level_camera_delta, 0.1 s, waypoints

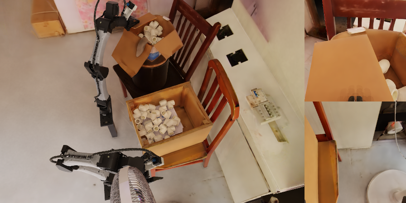R 32 1040 256, 84 53 11, 13 0 -99, 93. L -86 872 1063, 79 38 48, 53 -4 -85, 4. Camera 1348, 0 86 51, 100 0 0

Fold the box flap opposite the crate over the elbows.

R500500500 L504522490495490513500
